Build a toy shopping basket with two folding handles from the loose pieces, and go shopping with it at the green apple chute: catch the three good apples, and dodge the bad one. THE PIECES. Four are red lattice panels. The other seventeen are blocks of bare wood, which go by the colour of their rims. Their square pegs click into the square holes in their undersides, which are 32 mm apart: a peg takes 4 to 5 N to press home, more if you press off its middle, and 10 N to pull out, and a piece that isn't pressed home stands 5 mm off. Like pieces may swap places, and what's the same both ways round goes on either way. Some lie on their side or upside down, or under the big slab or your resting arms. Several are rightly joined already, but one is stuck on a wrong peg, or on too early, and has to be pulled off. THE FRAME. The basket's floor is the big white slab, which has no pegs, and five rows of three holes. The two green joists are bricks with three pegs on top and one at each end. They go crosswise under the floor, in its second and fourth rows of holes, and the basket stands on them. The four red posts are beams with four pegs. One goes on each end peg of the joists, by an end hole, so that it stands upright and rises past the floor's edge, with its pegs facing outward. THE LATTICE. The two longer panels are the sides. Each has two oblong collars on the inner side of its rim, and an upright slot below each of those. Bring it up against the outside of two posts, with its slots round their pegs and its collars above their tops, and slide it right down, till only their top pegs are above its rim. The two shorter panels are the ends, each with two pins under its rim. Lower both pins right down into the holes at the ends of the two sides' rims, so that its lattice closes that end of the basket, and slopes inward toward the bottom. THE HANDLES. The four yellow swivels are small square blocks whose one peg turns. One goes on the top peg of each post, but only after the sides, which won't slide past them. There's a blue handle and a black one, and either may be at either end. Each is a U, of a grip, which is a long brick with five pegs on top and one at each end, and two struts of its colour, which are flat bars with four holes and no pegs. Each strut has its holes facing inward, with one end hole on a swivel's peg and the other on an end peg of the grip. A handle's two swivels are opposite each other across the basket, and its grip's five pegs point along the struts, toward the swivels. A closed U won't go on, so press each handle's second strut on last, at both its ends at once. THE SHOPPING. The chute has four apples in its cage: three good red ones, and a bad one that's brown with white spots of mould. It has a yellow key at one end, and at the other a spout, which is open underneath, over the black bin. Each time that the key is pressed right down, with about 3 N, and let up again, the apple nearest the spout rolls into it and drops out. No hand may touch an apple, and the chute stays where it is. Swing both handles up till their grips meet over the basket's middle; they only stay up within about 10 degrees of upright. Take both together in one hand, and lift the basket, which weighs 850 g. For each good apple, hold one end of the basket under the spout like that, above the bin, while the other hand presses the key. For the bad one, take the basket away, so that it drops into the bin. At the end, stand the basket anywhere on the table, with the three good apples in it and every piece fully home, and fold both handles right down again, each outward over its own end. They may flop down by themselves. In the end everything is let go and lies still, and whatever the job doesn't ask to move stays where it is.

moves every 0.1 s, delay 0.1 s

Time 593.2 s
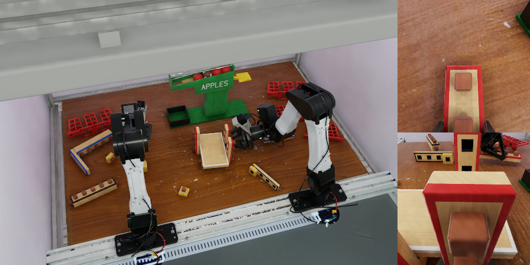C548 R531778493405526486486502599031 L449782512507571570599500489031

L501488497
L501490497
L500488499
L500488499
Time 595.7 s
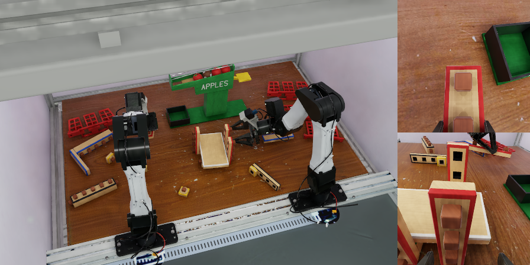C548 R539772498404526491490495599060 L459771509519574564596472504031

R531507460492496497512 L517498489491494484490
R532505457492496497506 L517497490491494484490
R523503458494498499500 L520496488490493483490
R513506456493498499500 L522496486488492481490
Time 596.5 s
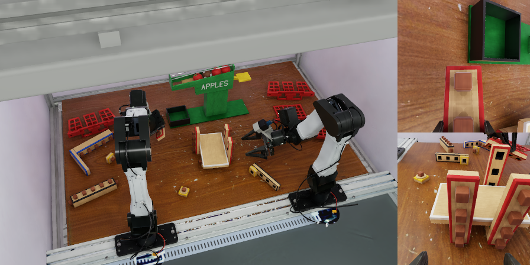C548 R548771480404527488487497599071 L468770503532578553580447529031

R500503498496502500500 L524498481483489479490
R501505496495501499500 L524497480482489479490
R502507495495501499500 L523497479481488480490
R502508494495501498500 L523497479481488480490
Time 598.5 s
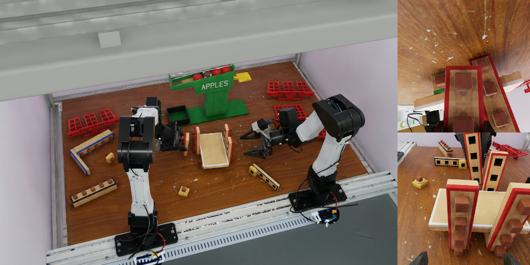C548 R547769480404525489488497599071 L493771479565575514501481598031

R502508495495500498500 L515517474475491490490
R502508495495500498500 L515517479479493491490
R502508495495500498500 L515517483483496493490
R502508495496500498500 L514517486486497495490
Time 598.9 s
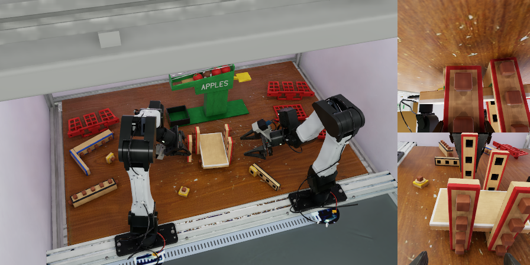C548 R547770480404525489488497599071 L496773475569572508492497600031

R502508495496500498500 L512516487488498496490
R502508495496500498500 L508515487490499496490
R502508495496500498500 L505514486490499496490
R502508495496500498500 L503514485490499497490
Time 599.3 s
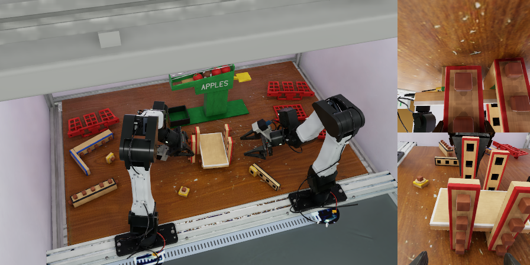C548 R547770480404525489488497599071 L499774476569572507491499600031

R501507496496500498500 L503513485490500497490
R501504497497500499500 L502511487491500497490
R500502498 L501508489492500497490
L500506490493500497490
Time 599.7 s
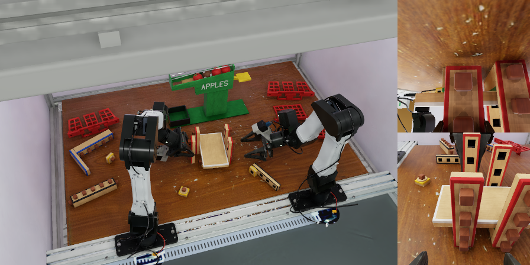C548 R547771479404526489488500599071 L499774476569572507490499600031

L500505491494500497490
L500505492494500497490
L501505491494500497490
L501505491494500497490
L501505491494500497490
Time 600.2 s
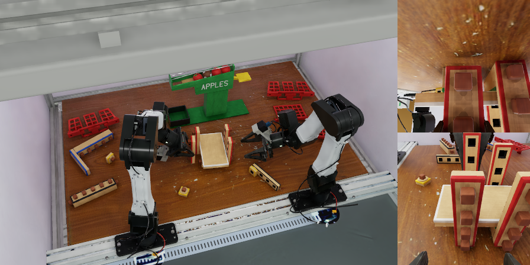C548 R547772479404526488488501599071 L499774476569572507490499600031

L501505491494500497490
L501505491494500497490
L501506491494500497490
L501506492494500498490
L500506493495500499490
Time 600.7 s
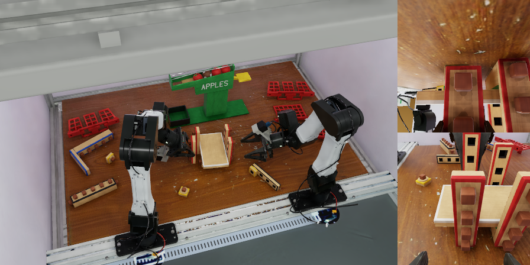C548 R547772479404526488488501599071 L500774475571571506490501600031

L499506494496500499490
L499505494496500500490
L499506495496500500490
L499506495496500500490
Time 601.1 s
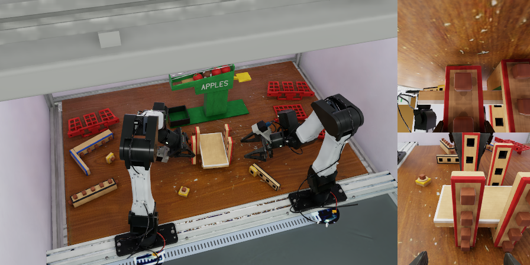C548 R547772479404526488488501599071 L500774475571570505491502600031

L499506495497500500490
L499505496
L499505496
L499505496
L499505496
L499505496
L499505496
L499504496
L499503497
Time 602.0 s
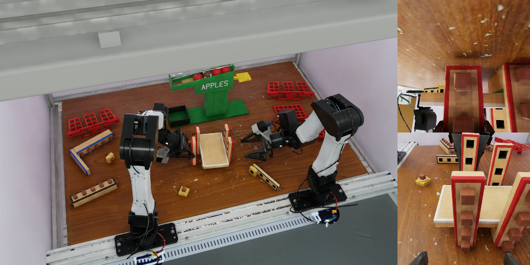C548 R547772479404526488488501599071 L500775474571570504491503599031

L499502498
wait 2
R496502500 L501502499
R491505500499499499500 L502504498501499500490
R484507500 L503505499502498500490
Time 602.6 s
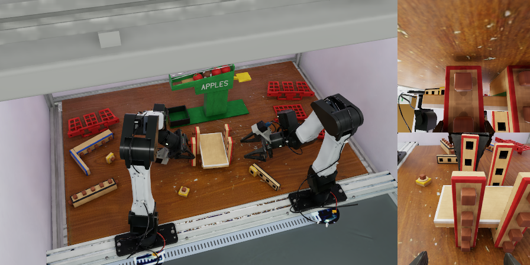C548 R546772478404526488487501599071 L500776473571571503491505599031

R480505501 L504504500503498500490
R483500505 L504499505504498500490
R484497508503502502500 L504499505505498501490
R485497509503503502500 L504500504504498502490
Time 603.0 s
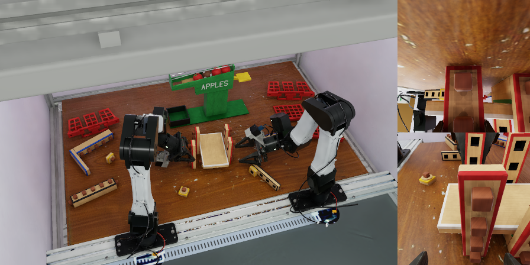C548 R542776476405527484485505599071 L500777472572570504489506599031

R484498508503502501500 L504501503504499502490
R487496508503502502500 L503501503504499502490
R488494510504502502500 L503501502503500502490
R488495510503502502500 L502501502503500503490
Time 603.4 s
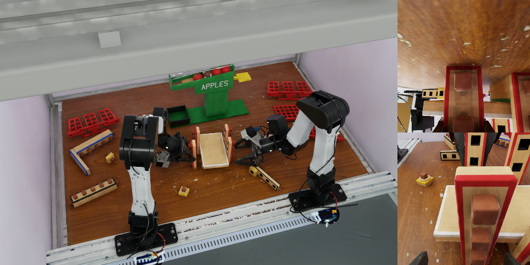C548 R538777475405528484485505599071 L500777472572569506487504599031

R487495508503502502500 L502501502503500503490
R487496508503502502500 L502501502503500503490
R488496508503502502500 L502501502503500503490
R491494509503502502500 L502501502503500503490
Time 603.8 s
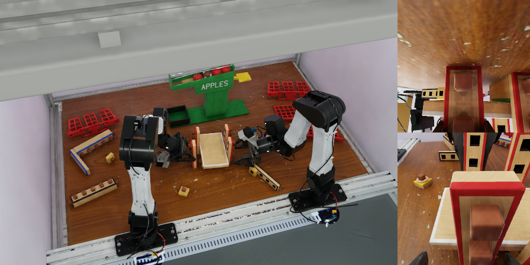C548 R536778475405528484485505599071 L500777472572569507487504599031

R493493509503502502500 L502501502503500503490
R495493509503502502500 L501501501502500503490
R495494508503501502500 L501501501501500503490
R495494508503501502500 L500501501501500503490
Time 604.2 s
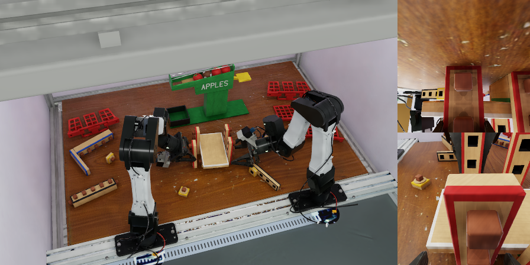C548 R535778475405528485486505599071 L500777473572569507487503599031

R495494507503501502500 L500501501501500503490
R496494507503501502500 L500501501501500503490
R496494507503501501500 L500501501501500503490
R496495507 L500501501502500503490
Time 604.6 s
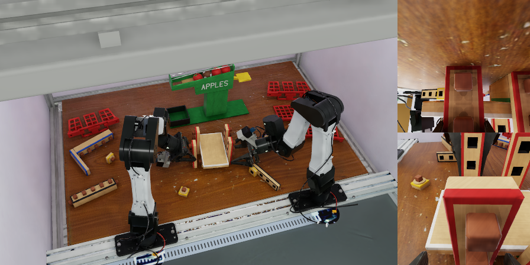C548 R535777476405527486486504599071 L501777473572569507487503599031

R496495507
R496495507
R496495507
R496495506
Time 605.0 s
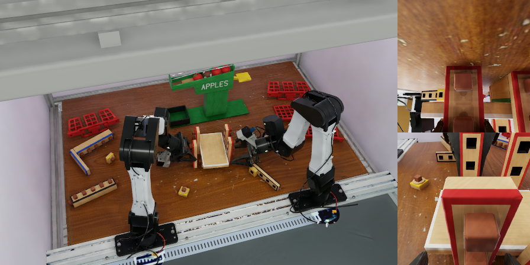C548 R535777476405527486486504599071 L501777473571570507487502599031

R496495506
R496495506
R497495506
R497495506
R497495506
R497495506
R497495506
R497495506
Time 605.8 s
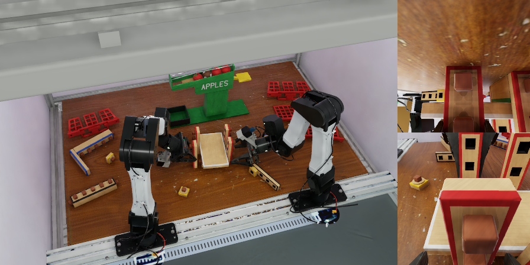C548 R534777476405527486486503599071 L501777473571570508487502599031

R498496504
R499497502
R500497501
R500497501
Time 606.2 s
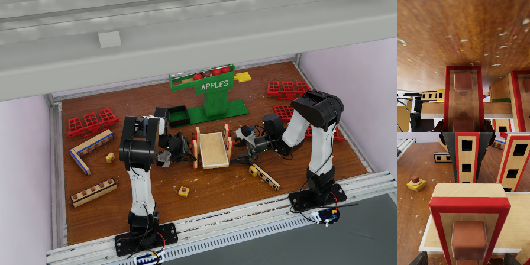C548 R534777477405527487487503599071 L501777473571570508487502599031

R500497501501500501460
R500497501501500501460
R500497501501500501460
R500497501501500501468
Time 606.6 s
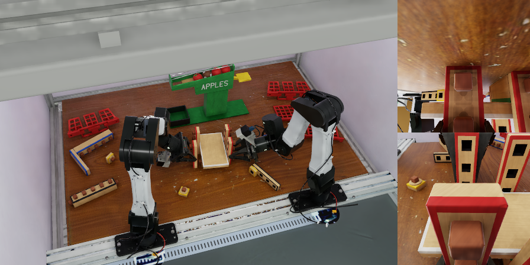C548 R534777477405528487487503599031 L501777473571570508487502599031

R500497501501500501470
R500497501501500501470
R500497501501500501470
R499497500
R499497500
R499497500
R500497501
R500497501
R500497501
R499497500
R499497500
R499498500
R500498500
R500498501
R500497501
R499497500
R499498500
R499498500
R500498501
R499498500
R499498500
R499498500
R500498501
R500498501
R499497501
R499498500
R499498500
R499498500
R500498501 L502499501
R500498501 L503499502500501500490
R500498501 L505499502
R499498500 L507499502
R499498500 L508499503
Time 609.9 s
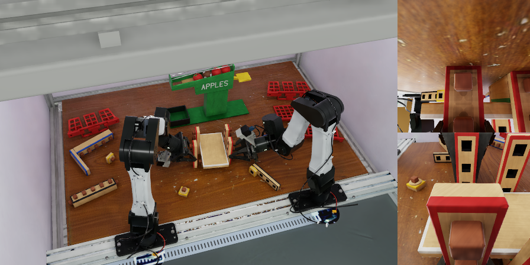C548 R534777477405528487487503599031 L501777473570570508487501599031

R499498500 L509499502
R499498500 L508499501
R499498500 L507499501
R500498501 L506499500
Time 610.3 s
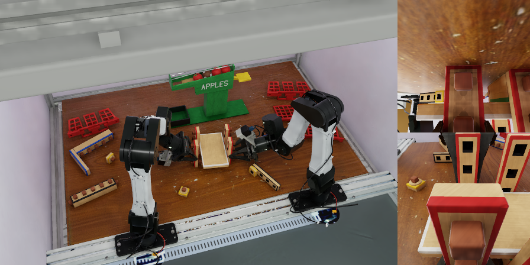C548 R534777477405528487487503599031 L502777474570571509487500599031

R500498501 L505499500
R500498501 L505499499
R499498500 L505499499
R499498500 L505500499
R499498500 L505500499
R500498500 L505499499
R500498501 L505500499
R500498500 L505499499
R499498500 L505499499
R499498500 L505500499
R499498500 L505500499
R500498501 L505499499
R500498501 L505500499
R500498500 L505499499
R499498500 L505499499
R499498500 L505500499
R500498501 L505500499
R500498501 L505499499
R500498500 L505499499
R499498500 L505499499
R499498500 L505500499
R499498500 L505500499
R500498500 L505500499
R500498501 L504500499
R500498501 L504500499
R499498500 L507497496498502496490
R499498500 L509494493496504493490
R499498500 L509494491495504493490
R500498501 L510494490495504493490
R500498501 L510493490494503493490
